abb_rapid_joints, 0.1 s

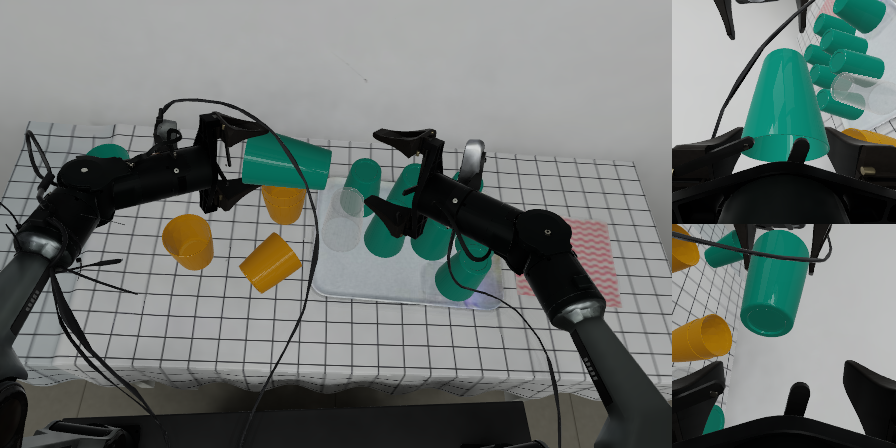R joints 12 78 -60 84 40 13, 362 -77 313, 57 77 -28, 43 1 90, 99. L joints -10 85 -64 -81 49 -11, 382 100 295, 53 -78 -32, -40 10 -91, 80. Camera 5 10 838, 45 -5 -89, 4 -100 8
T_ROB_R: MoveAbsJ [12.3,77.8,-59.8,83.8,40.2,13.0], vmax, fine, tool0;
T_ROB_R: g_MoveTo 99.3;
T_ROB_L: MoveAbsJ [-10.0,84.5,-63.6,-81.2,48.6,-11.0], vmax, fine, tool0;
T_ROB_L: g_MoveTo 80.3;

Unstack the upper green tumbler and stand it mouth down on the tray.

T_ROB_R: MoveAbsJ [14.0,79.1,-58.8,86.6,38.6,12.1], vmax, fine, tool0;
T_ROB_R: g_MoveTo 99.8;
T_ROB_L: MoveAbsJ [-11.6,84.7,-61.7,-85.8,47.9,-9.4], vmax, fine, tool0;
T_ROB_L: g_MoveTo 39.1;
